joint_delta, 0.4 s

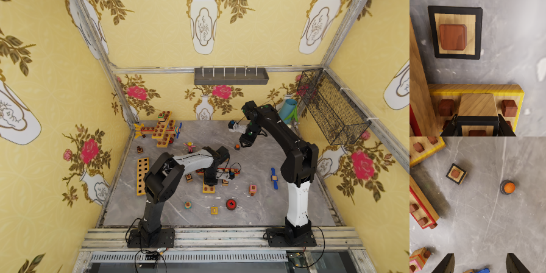R joints 19 120 120 -79 -5 -40, 412 -144 180, 14 13 -98, 86 -50 5, 47. L joints -46 115 81 -55 1 47, 257 37 42, 0 -1 -100, -100 5 0, 31. Camera -141 58 882, 65 1 -76, 0 -100 -2

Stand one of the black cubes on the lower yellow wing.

R500500500500500500499 L500499506493501500516
